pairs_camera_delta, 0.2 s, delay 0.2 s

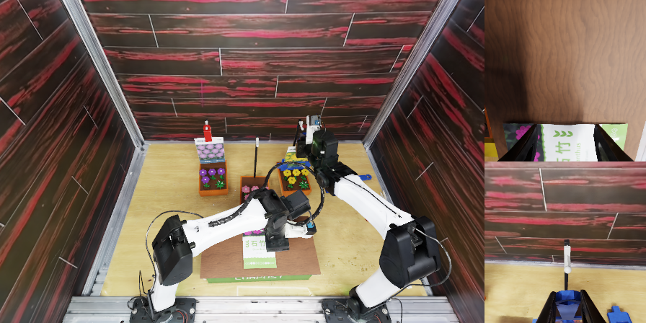R 223 -90 866, -7 -57 82, 100 -7 4, 26. L 113 252 777, 17 60 78, 3 79 -61, 57. Camera 914, 0 -63 -78

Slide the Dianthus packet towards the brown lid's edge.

R: position x=+2 y=-1 z=+2 rotation rx=+1.1 ry=-0.5 rz=+1.0 grip=-11 | L: position x=+0 y=+0 z=+0 rotation rx=-0.1 ry=-0.1 rz=+0.1 grip=+1
